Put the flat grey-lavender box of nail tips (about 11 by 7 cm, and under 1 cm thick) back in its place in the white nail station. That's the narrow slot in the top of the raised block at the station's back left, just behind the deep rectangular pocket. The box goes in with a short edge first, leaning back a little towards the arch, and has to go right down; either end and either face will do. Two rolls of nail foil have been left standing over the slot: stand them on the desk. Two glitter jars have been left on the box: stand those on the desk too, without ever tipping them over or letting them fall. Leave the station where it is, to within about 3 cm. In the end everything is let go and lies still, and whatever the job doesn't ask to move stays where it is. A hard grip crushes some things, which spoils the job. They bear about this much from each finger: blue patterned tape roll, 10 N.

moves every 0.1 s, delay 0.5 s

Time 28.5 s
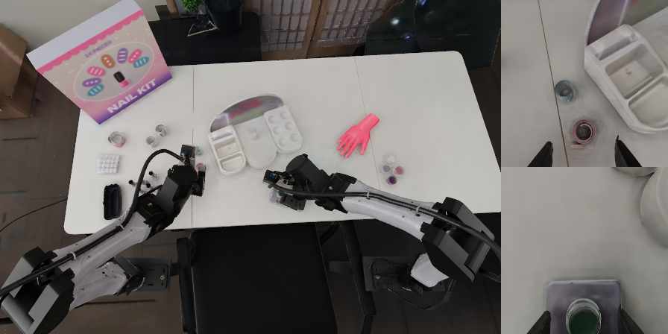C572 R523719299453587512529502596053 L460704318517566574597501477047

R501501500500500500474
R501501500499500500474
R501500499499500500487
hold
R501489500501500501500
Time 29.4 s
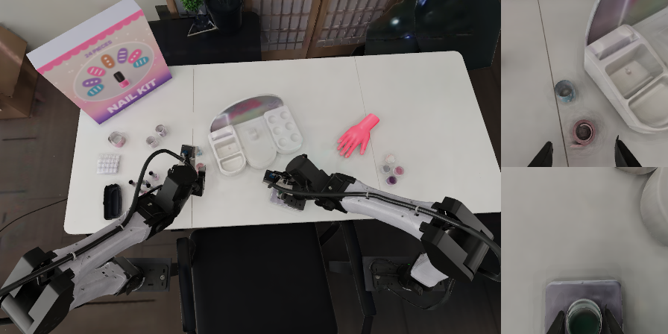C572 R523719299453588512529502596029 L460704318517566574597501477047

R539483557502498503500
R529495544501496503500
R519511528501493503500
R508520509499493502500
R502518500498494502500
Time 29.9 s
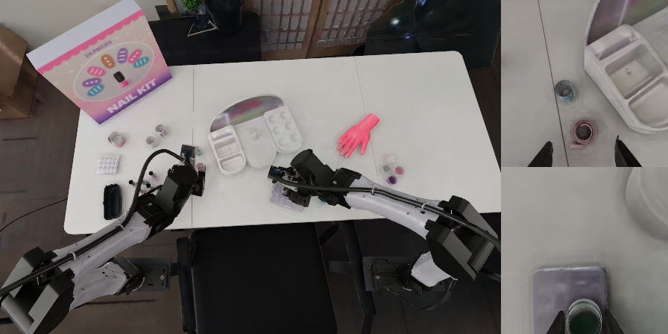C572 R528717303456589512532503595029 L460704318517566574597501477047

R502511496498496501500
R504508495497497501500
R504506495498498501500
R504505495498498501500
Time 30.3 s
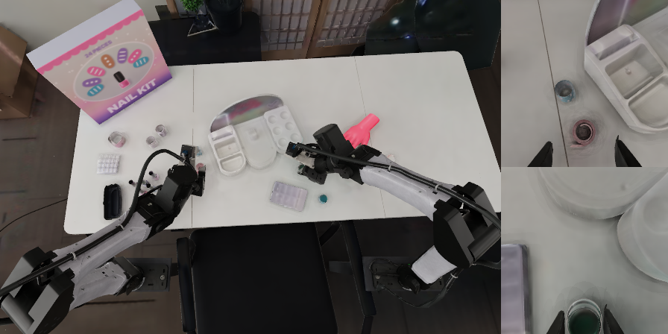C572 R539717319456588515534501594029 L460704318517566574597501477047

R505506494497498501500
R505506494497498501500
R504504496
R502502497
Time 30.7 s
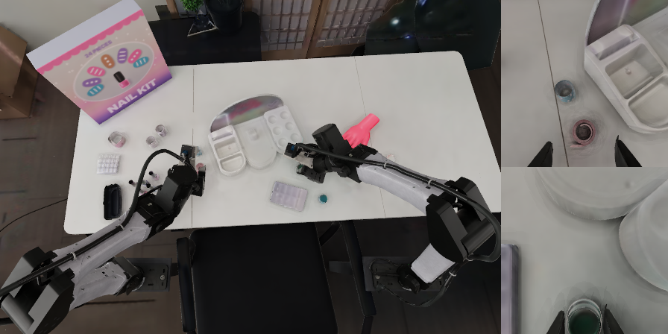C572 R538719319454588515531500595029 L460704318517566574597501477047

hold
hold
hold
hold
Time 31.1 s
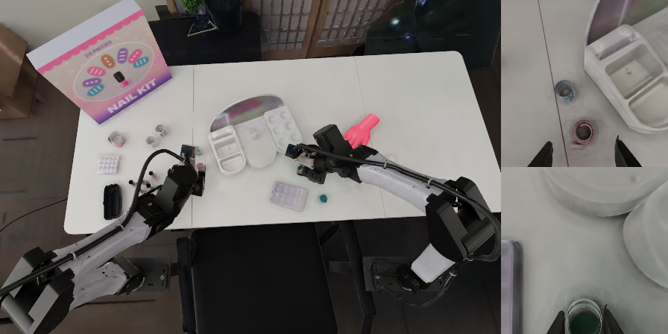C572 R539720318454588513530502595029 L460704318517566574597501477047

hold
R501499501500500499524
R501499501500500500524
R501493501500500500513
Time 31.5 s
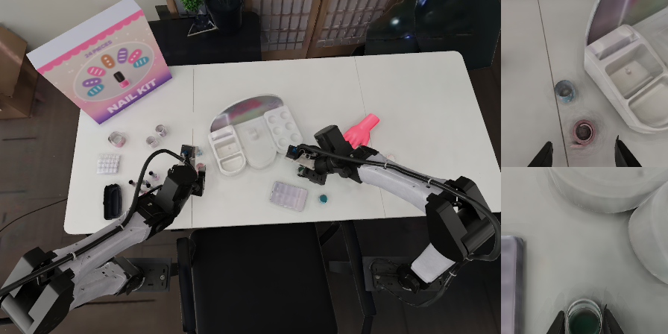C572 R539721318453588511529503596029 L460704318517566574597501477047

R502488500
R504475499
R503460501
R500454498505500504539
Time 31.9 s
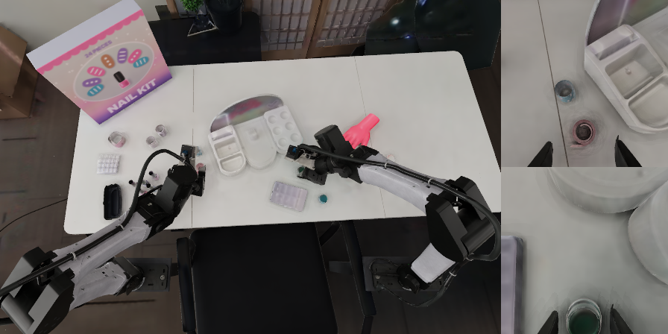C572 R539721318453588511529503596046 L460704318517566574597501477047

R496452496508500507539
R501464473507500508519
R507481448504500507500
R508492437501501506500
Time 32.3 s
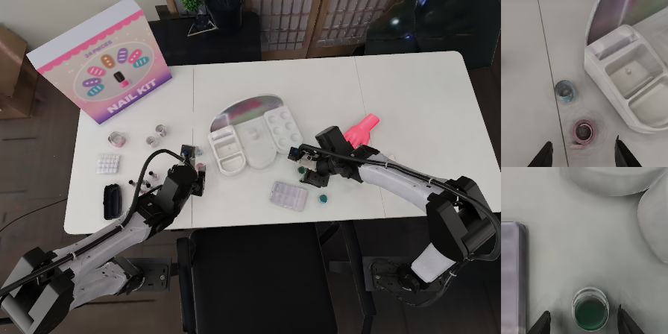C572 R542721315457590507529507595053 L460704318517566574597501477047

R504493438501501506500
R498499461501503505500
R493506481501503503500
R494506495501504501500
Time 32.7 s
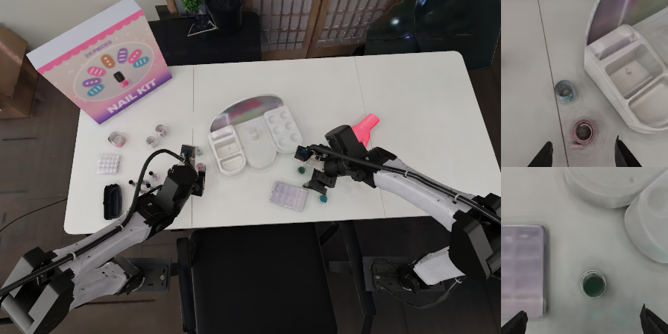C572 R544711311452587513529502596091 L460704318517566574597501477047

R498504497500503499500
R500503498500503498500
R499502499
R499502499
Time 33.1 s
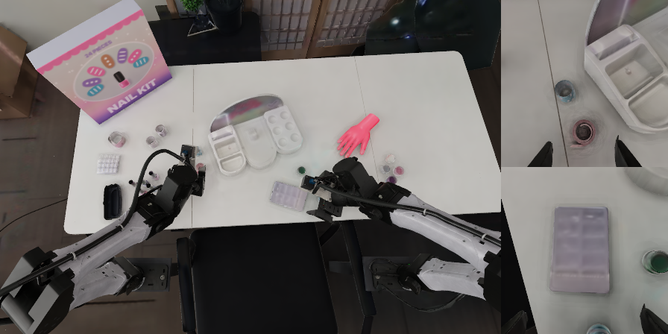C572 R544711293446583513527503596091 L460704318517566574597501477047

R499502499
hold
hold
hold
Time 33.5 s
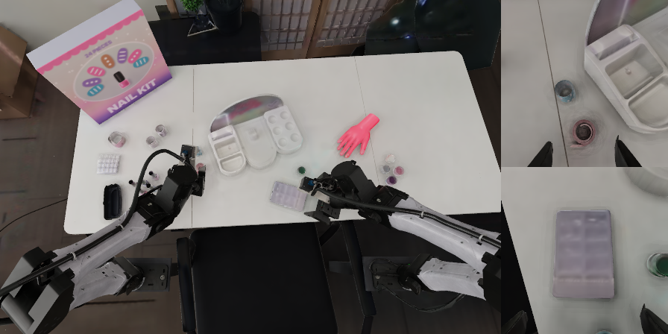C572 R544712293445582514529503596091 L460704318517566574597501477047

hold
hold
hold
R495507501
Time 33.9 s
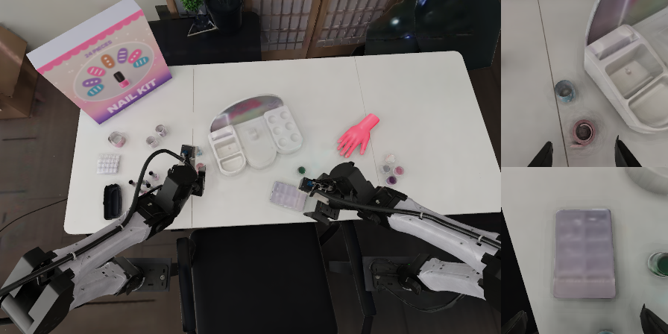C572 R543712292446583515530502595091 L460704318517566574597501477047

R491515502
R489521502
R489523502
R490520502
R491517502
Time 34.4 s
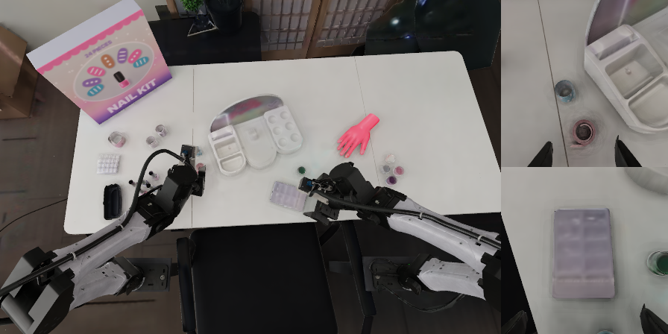C572 R543713293446583515530502595091 L460704318517566574597501477047

R495509502
R498503501
hold
hold
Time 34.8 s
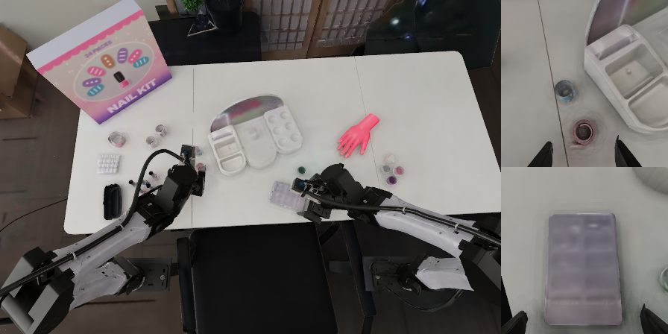C572 R539719294446583515530502595091 L460704318517566574597501477047

R499500501500500500465 L505496498496497498540
R499500501500500500465 L510492496492493495540
R499500501500500500483 L521482495486485489524
R499499501500500500490 L528476495481477485506
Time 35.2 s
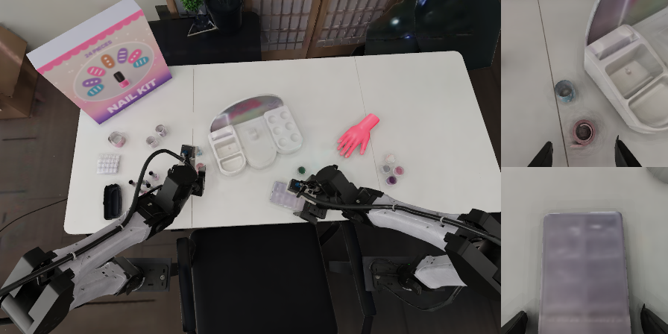C572 R537723294447583515530502595091 L460704318517566574597501477047

R499499501500500500490 L533472494478471481500
R499499501500500500490 L536471494478467479500
R495487501 L539473492477466477500
R490475501501500501490 L541475491475465476500
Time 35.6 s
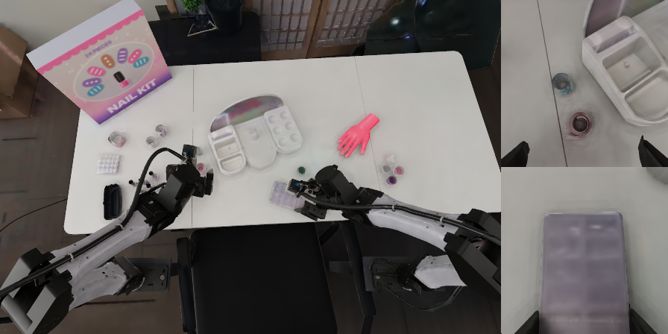C572 R537723294446583515530502595067 L462702316514573566598499480089

R472457502508505508490 L542477489473465476500
R456442504516510517490 L543478487472466477500
R443437508524516526490 L543480485472468478500
R443443510527521530490 L542481485473469479500
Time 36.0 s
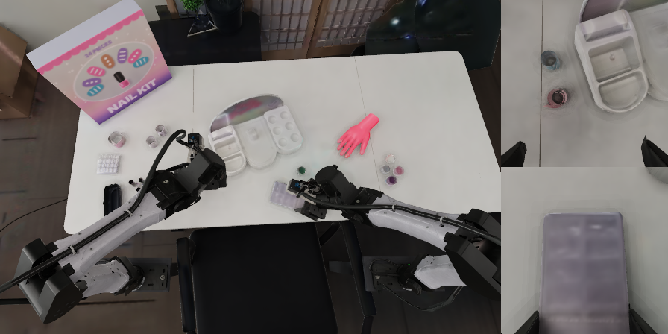C572 R537722294447583514530503595067 L470693313507586550599489506091

R455461508524524527490 L535486486477475483500
R468482507520526522490 L528490488480480486500
R481497510515524514490 L518497491486487491500
R490500511512521510490 L511502494491492495500
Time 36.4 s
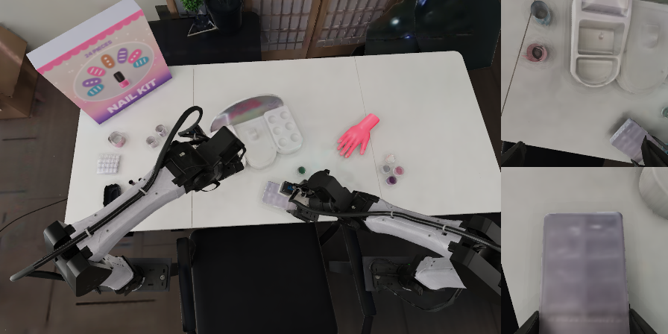C572 R527714293441577523532496595067 L481683311510596527588479542091

R499496513508516506490 L505505496494495498500
R503492511505511504490 L502506497495497499500
R503489509503507503490 L502506498496498500500
R500487506502504503490 L501506498496499500500
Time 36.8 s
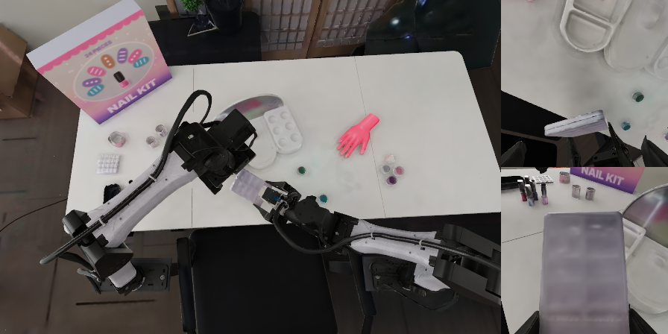C572 R505699294425541552550484585067 L490677308521597511572477566091

R499489504501502503490 L500505499
R498489503501501503490 L500502499
R498489502501501503490
R498489502501501503490
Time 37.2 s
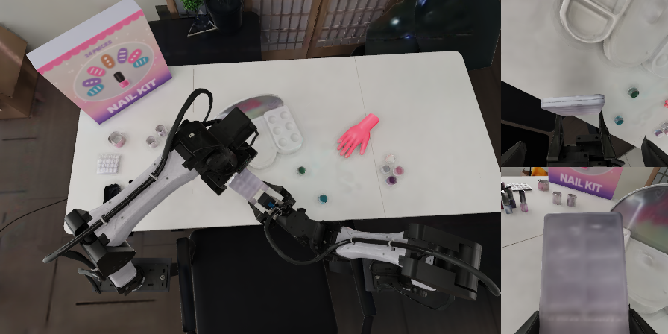C572 R503702296431534565562480576067 L491676307523597508568478570091

R498491502
R498493501
R499494500
R500496500
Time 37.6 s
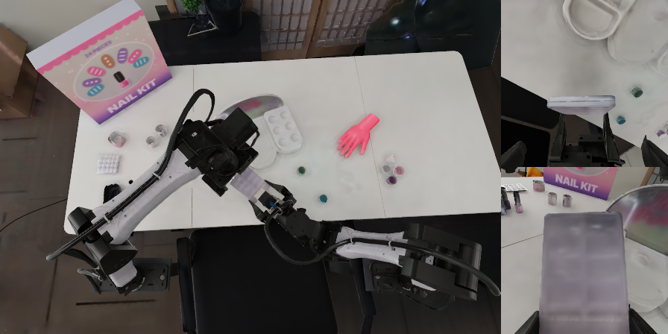C572 R504701296433533566563479575067 L492678306523597506567480571091

R500496500
R500496500
R500496500
R500496500
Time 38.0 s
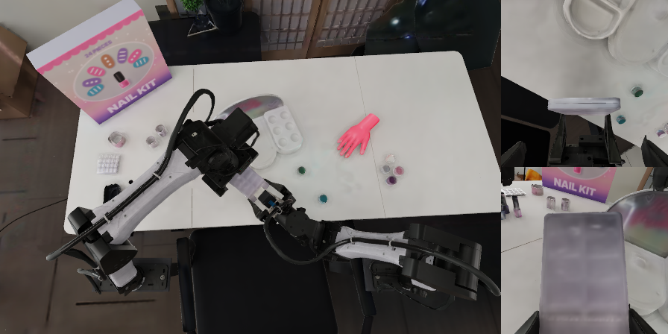C572 R503700297433532567564480574067 L492678306523597505567480571091

R500497500
hold
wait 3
L502509501
L503517502
